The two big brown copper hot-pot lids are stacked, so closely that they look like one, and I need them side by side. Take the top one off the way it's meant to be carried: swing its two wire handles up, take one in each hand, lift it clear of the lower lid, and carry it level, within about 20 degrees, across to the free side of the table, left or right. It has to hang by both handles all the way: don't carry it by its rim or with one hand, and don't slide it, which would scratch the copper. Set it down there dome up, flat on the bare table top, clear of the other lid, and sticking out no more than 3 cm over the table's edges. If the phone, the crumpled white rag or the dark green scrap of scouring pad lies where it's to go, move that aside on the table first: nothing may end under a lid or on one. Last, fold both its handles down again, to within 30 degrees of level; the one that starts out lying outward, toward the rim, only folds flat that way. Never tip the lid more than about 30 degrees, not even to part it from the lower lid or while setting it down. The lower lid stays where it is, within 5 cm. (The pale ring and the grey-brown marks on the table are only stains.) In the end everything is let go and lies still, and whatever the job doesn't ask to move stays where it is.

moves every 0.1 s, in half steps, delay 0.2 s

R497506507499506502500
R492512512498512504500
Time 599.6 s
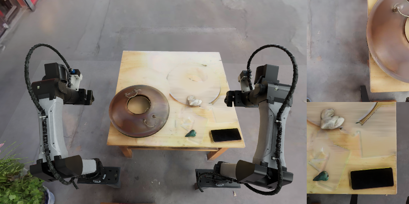C557 R592657352499590544600503497093 L420657356504590543600498496093

R481528531495528511500
R472540549494542517500
R465554569493560523500
R461562581492574525500
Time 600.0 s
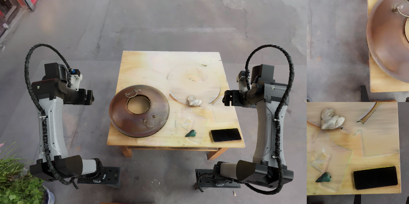C557 R589661354498591541599507489093 L420657356504590543600498496093

R460564587493584528500
R461566590493590528500
R462564588495594529500
R460562587495594529500
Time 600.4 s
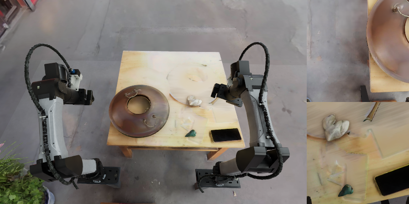C557 R581672366499594533588516456093 L420657356504590543600498496093

R459556591498594528500
R457550595498592528500
R456552592498592528500
R455554589496592527500
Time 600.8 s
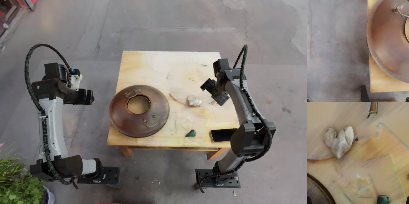C557 R574686378500597526560521423093 L420657356504590543600498496093

R459560576494586526500
R463564569491580524500
R472570553481556516500
R476574546474534508500
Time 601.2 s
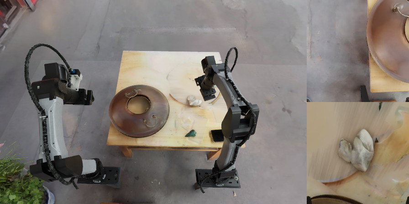C557 R568697391499598521521521404093 L420657356504590543600498496093

R482562524475518501500
R487550500476510500500
R493524483480504499500
R495504487489502499500
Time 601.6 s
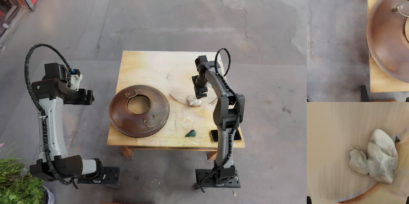C557 R566709399499599512507512401093 L420657356504590543600498496093

R494498488491502500500
R495500487494502499500
R496502489494502499500
R496504489494500499500
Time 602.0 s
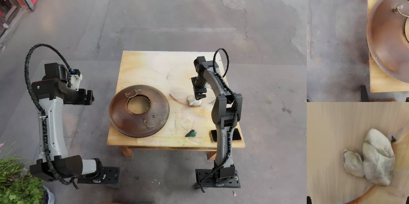C557 R565709399499599510506510401093 L420657356504590543600498496093

R496504489494500499500
R496502494
R497502496
hold
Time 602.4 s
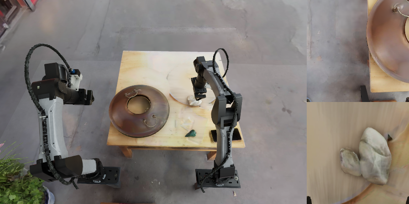C557 R565709397499600508506508400093 L420657356504590543600498496093

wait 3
R499510502498500499500
R497522501496502500500
R493548501489504499500
R488568501483506499500
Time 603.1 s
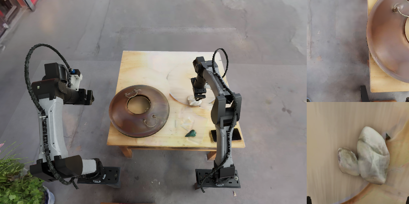C557 R565710397499600506505506400093 L420657356504590543600498496093

R490580502487504498500
R492582498492502498500
R497564496
R498552504
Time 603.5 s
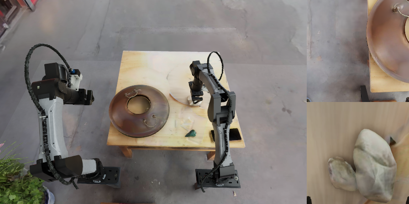C557 R563722396500600498504498400093 L420657356504590543600498496093

R501544507
R499542506
R500530504
R501520503
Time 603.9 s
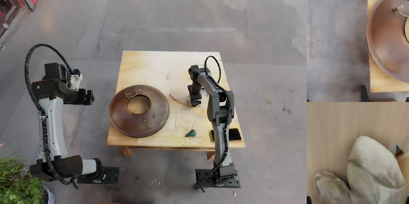C557 R563728396500600499504499400093 L420657356504590543600498496093

R502514501
R502510496
R502510496498500499495
R502508496498500499495
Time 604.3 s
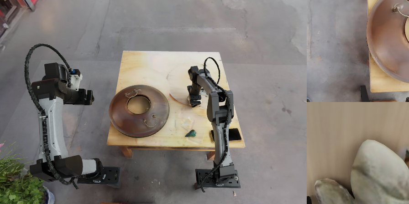C557 R563730397500600500503500400093 L420657356504590543600498496093

R501504498500500500495
R501504498500500500495
R502504496498500499495
R501504494497500501495
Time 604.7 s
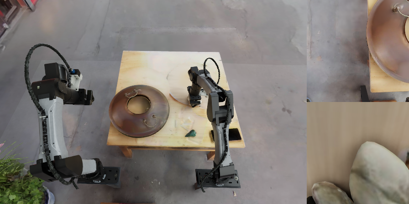C557 R563731397500600500503500400086 L420657356504590543600498496093

R503502495497500501495
R501504494497500501495
R501502494497500501495
R501504494497500501495
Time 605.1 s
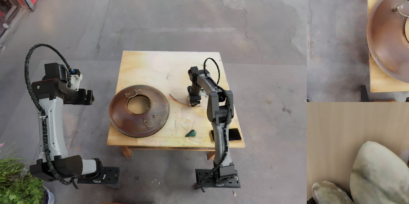C557 R563731397500600500503500400079 L420657356504590543600498496093

R503502495497500501495
R501504494497500501495
R503502495497500501495
R503504495497500501508
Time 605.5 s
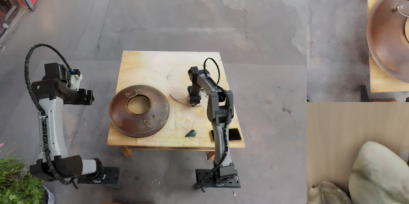C557 R563731397500600500503500400076 L420657356504590543600498496093

R500502496
R501504494
R501504494
R500502496
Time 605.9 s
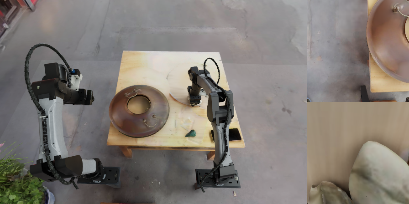C557 R563731397500600500503500400076 L420657356503590543600498496093

R500502496
R500502496
R500502496
R500502496
R500502496
R500502496
R500502496
R500502496
R500502496
R500490496
R502478496
R500444496
R499412497
R490396493504496500500
R481392484507492499508
R462410451509478500500
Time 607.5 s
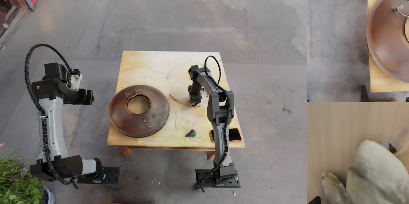C557 R563724395500600495503495400074 L420657356503590543600498496093

R440412431517464501500
R423422410521454503508
R413434418528448507500
R410450424530448508500
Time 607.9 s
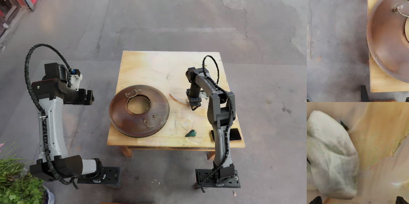C557 R556719377502599486516485402072 L420657356503590543600498496093

R409462426529448509508
R407464425528448511500
R407464425529448514500
R412468434527450513508
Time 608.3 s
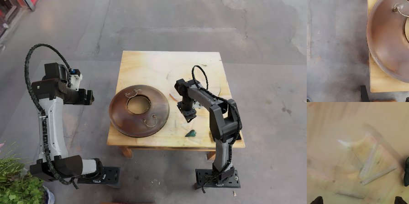C557 R544718356505599486543485411070 L420657356503590543600498496093

R415474442526452515500
R431498469524468516500
R446520488522480515508
R460538514522492515500
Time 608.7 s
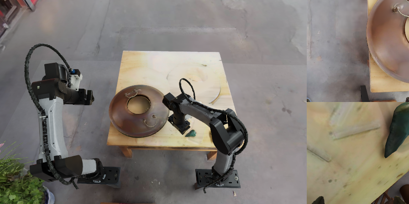C557 R533719339507599489565487425069 L420657356503590543600498496093

R466546530524496516500
R466540539524498516508
R466532539522498515500
R465520541522498515500
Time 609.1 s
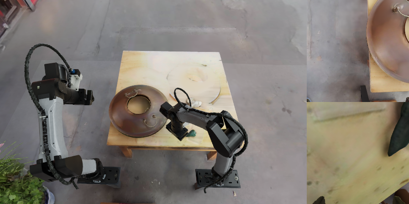C557 R533728336507599490567488427066 L420657356503590543600498496093

R468516538520498514495
R468516538518498513495
R469516536519498511495
R470514535517500510495
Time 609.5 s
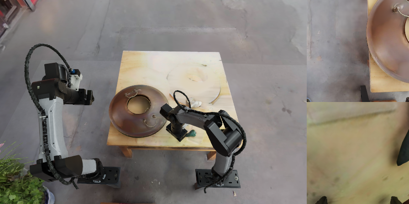C557 R532730337506599491567490427060 L420657356503590543600498496093

R473514534517500510495
R474514532515498510537
R475514530515498510539
R466516539518498513521
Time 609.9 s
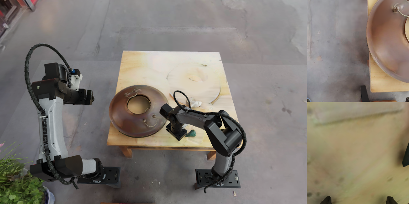C557 R533729336507599490567488427072 L420657356503590543600498496093

R500500500500500500500
R500500500
hold
R496502503
R496490503
R498478504
R498450504
R496424505
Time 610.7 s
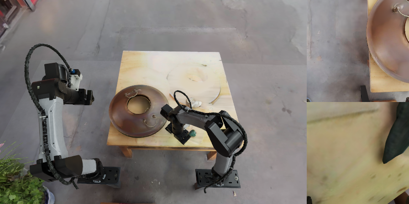C557 R534729334508599488567485427093 L420657356503590543600498496093

R491398523508500506500
R493380532514500509500
R512388554517512510500
R530404572518526509500
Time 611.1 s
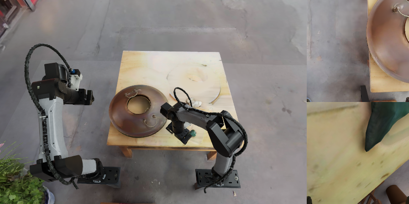C557 R535720333511598483566480428093 L420657356503590543600498496093

R554434597519542507491
R561452613522550506491
R566468627524554505489
R566478636524554505494
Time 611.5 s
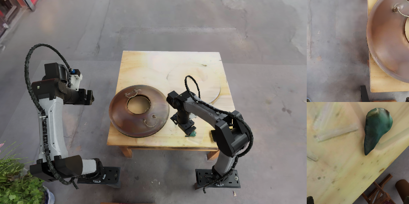C557 R543711344506599485552484416084 L420657356503590543600498496093

R567482638525556503493
R569480644528556502495
R568478646530556503500
R570478646530558501500
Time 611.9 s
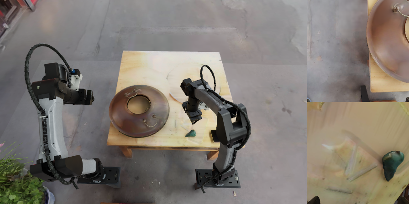C557 R555712361501599488524488404075 L420657356503590543600498496093

R564476635529554500500
R558476623527550500500
R542474593522536500500
R531472570519528498500
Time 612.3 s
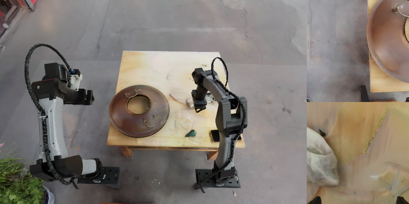C557 R566713380499600495497495400074 L420657356503590543600498496093

R518470546516516499500
R510470536516510499500
R509470528514506498500
R508470530516506499500
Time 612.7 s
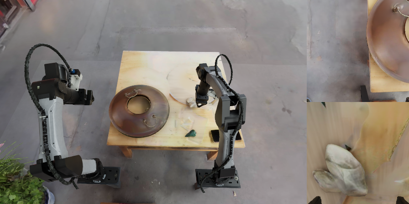C557 R569713385498600496487496401074 L420657356503590543600498496093

R508470530516504499500
R507472532516504499500
R506474529516504499500
R505480522512502497500
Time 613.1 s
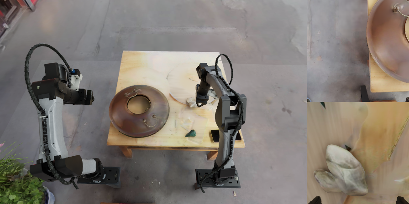C557 R569712386498600498486497401074 L420657356503590543600498496093

R505486513508502497500
R504488511508500497500
R502490505
R501492503
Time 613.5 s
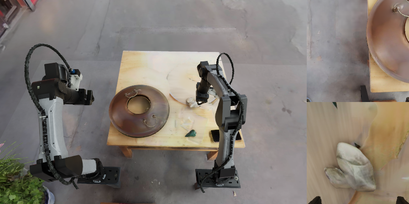C557 R569711388498600501485501401074 L420657356503590543600498496093

R501492498
R500492496
R500494496
R498498495
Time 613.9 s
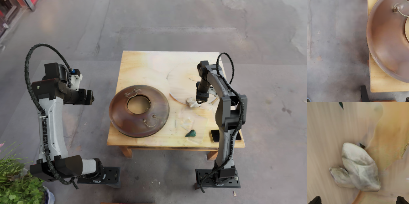C557 R569710389499600504485503401074 L420657356503590543600498496093

R498504495
R498506495
R499504497
hold
